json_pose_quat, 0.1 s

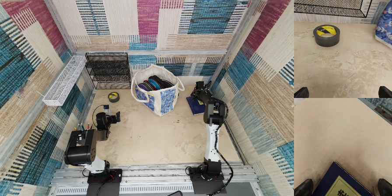R 603 -441 19, 48 -41 -77, -69 -73 -4, 93. L 398 306 89, 91 -11 -39, -7 -99 12, 97. Camera -134 53 879, 65 -1 -76, -2 -100 0
{"right": {"position": [0.603, -0.441, 0.019], "rotation": [0.106, 0.872, -0.355, 0.320], "gripper": 0.093}, "left": {"position": [0.398, 0.306, 0.089], "rotation": [0.068, 0.835, 0.004, 0.547], "gripper": 0.097}}

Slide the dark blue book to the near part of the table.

{"right": {"position": [0.570, -0.422, 0.003], "rotation": [0.105, 0.901, -0.344, 0.244], "gripper": 0.092}}
